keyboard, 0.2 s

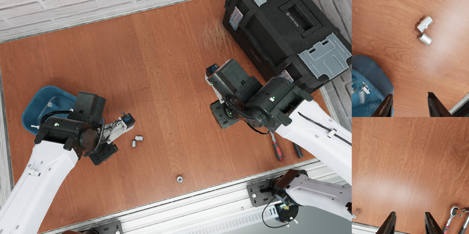R 132 603 151, -11 97 21, 87 -1 50, 40. L -206 672 56, 0 100 -1, 59 0 -81, 42. Camera 768, 0 98 21, 100 0 0

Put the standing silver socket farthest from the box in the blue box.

L> d51 f1 s20 e1
